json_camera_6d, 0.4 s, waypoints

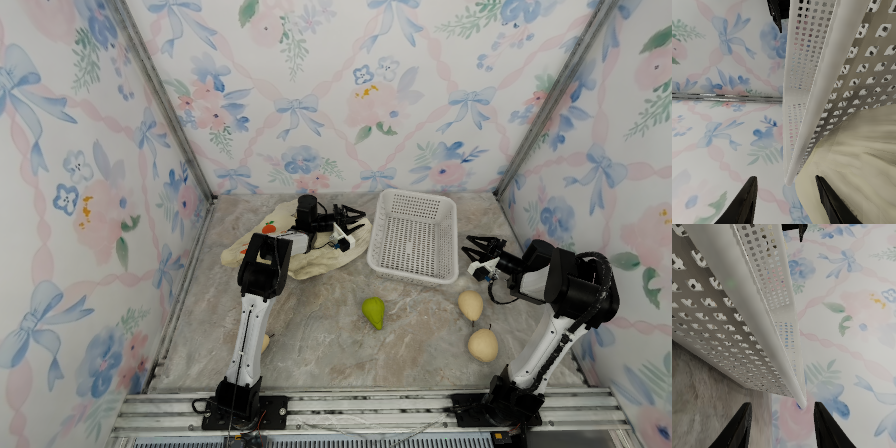R 413 63 933, -76 -44 47, 6 -77 -63, 43. L 81 -15 976, 99 -10 13, -2 69 73, 42. Camera 865, -1 -64 -77
{"right": {"position": [0.413, 0.063, 0.933], "rotation": [-0.648, 0.453, -0.612, 0.057, -0.773, -0.632], "gripper": 0.043}, "left": {"position": [0.081, -0.015, 0.976], "rotation": [0.158, 0.720, -0.676, -0.023, 0.687, 0.726], "gripper": 0.042}}

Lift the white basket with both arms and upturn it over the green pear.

{"right": {"position": [0.410, 0.054, 0.936], "rotation": [-0.609, 0.625, -0.489, -0.044, -0.642, -0.766], "gripper": 0.042}, "left": {"position": [0.093, -0.005, 0.983], "rotation": [0.089, 0.781, -0.618, -0.026, 0.622, 0.782], "gripper": 0.041}}
